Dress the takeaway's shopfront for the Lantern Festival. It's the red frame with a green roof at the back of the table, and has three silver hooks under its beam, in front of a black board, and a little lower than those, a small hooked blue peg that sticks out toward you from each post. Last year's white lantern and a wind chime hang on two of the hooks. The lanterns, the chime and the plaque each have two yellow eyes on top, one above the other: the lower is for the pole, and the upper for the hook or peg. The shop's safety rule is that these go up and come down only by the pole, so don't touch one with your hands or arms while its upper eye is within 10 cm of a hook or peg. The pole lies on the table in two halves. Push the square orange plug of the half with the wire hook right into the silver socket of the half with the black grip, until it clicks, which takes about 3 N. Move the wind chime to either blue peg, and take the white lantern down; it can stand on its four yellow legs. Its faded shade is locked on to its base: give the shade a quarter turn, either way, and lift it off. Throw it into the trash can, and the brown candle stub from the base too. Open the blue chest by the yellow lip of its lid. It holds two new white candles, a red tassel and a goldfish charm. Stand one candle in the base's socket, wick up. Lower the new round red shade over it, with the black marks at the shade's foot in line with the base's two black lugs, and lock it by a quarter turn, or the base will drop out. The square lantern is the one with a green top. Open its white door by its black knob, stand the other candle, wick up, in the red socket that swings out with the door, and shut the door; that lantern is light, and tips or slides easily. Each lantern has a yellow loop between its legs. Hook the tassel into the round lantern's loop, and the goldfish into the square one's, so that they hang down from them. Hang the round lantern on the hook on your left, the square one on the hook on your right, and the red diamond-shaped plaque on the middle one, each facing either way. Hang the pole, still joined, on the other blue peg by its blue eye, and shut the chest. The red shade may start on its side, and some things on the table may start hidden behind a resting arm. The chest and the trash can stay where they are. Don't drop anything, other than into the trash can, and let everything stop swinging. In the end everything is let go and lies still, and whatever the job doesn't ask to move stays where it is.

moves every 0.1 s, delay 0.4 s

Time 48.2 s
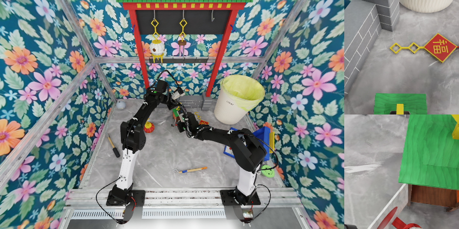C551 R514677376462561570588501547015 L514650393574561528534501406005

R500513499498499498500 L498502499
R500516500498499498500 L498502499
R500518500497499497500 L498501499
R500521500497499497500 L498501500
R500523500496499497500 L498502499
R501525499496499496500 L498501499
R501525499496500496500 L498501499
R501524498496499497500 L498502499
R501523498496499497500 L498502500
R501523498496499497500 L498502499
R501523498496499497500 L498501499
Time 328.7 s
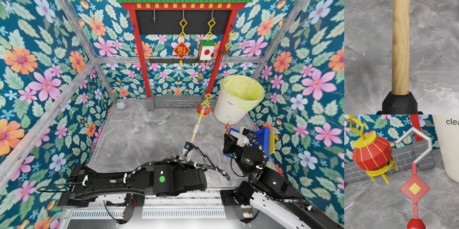C551 R570632329491521597595530502014 L517637298532567567592495461024

R463431525533507508490 L482447523512495504490
R464432524531506508490 L484452522511495505490
R463438524529506506490 L487456521511495506490
R471451522523505504490 L491465518509496506490
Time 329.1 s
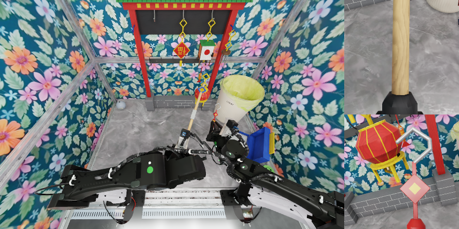C551 R552621341496498600596529505014 L513619305531559575593496464024

R478464521518505501490 L493470516508496505490
R488472519514504500490 L495476514506497505490
R493477521511504500490 L497481512505497504490
R500482523508505500490 L499488509503498504490
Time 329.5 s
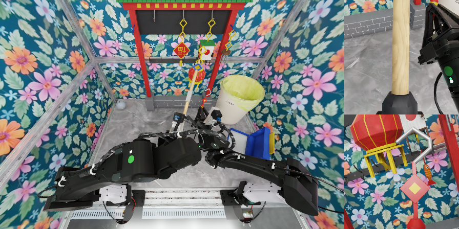C551 R537607352503473596595531506014 L508600311529550582595496469024

R503486525505505499490 L501494506502498503490
R504490524504505498490 L502500504501498503490
R504493522503504498490 L504503503501499504490
R501498516502502497490 L504505503501499504490
